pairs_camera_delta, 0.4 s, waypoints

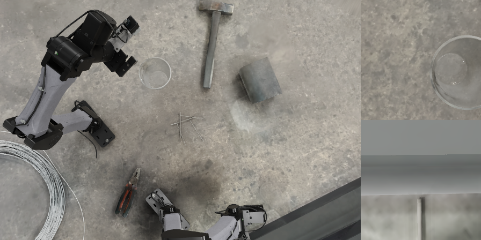R 223 423 1100, 21 57 79, -91 42 -6, 2. L -168 -209 833, 34 -26 90, 65 76 -3, 92. Camera 1134, 0 -5 -100

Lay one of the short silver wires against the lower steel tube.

R: position x=+6 y=+0 z=-2 rotation rx=+1.9 ry=+0.4 rz=-0.5 grip=-2 | L: position x=+0 y=+0 z=+0
